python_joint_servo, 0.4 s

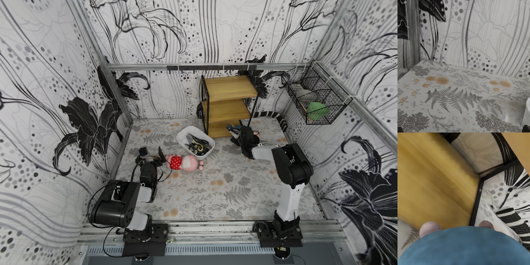R joints 17 114 60 26 16 -43, 521 -197 111, 90 -1 -43, 33 -64 69, 74. L joints -8 85 10 69 -18 -10, 354 316 162, 98 19 -7, 20 -97 13, 89. Camera -128 62 893, 64 -1 -77, -1 -100 -1
right.servo_j([0.294, 1.985, 1.052, 0.460, 0.272, -0.744])
right.gripper.move(0.074)
left.servo_j([-0.132, 1.486, 0.181, 1.211, -0.318, -0.174])
left.gripper.move(0.089)

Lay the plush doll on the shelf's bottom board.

right.servo_j([0.351, 2.150, 1.076, 0.707, 0.159, -1.060])
right.gripper.move(0.034)
